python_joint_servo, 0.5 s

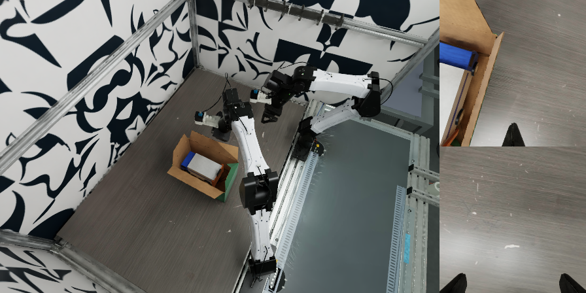R joints 9 60 54 -64 0 -2, 218 -268 160, 34 6 -94, 18 -98 0, 84. L joints -52 129 135 -74 -23 -63, 367 -54 195, 51 -2 -86, 24 -96 16, 0. Camera 127 384 944, 22 -45 -87, -90 -44 0
right.servo_j([0.151, 1.038, 0.943, -1.125, -0.006, -0.026])
right.gripper.move(0.084)
left.servo_j([-0.909, 2.259, 2.358, -1.293, -0.402, -1.106])
left.gripper.move(0.000)

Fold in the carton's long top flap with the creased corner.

left.servo_j([-0.898, 2.273, 2.337, -1.272, -0.403, -1.095])
